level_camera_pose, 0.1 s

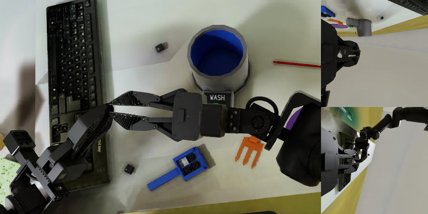R -235 665 214, -99 1 16, 15 -29 95, 11. L -254 668 214, 71 -33 62, -23 -94 -24, 15. Camera 849, -21 93 30, 98 22 0
R441666304401501516515471595011 L437667304571467562477406476015

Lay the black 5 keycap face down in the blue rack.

R441666304401501516515471595000 L436667304571467562477406475010
